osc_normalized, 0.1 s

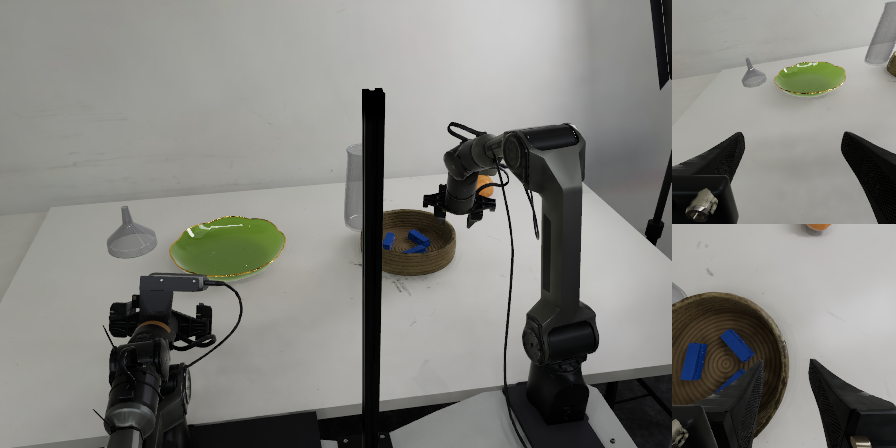R 441 -283 87, 47 -14 -87, -30 -95 -1, 46. L 177 293 128, 94 -2 -33, -7 -99 -12, 100. Camera -665 126 747, 86 -12 -50, -15 -99 -2

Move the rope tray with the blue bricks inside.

[0.003, 0.000, 0.002, 0.000, 0.000, 0.000, 0.11, 0.000, 0.000, 0.000, 0.000, 0.000, 0.000, -1.00]
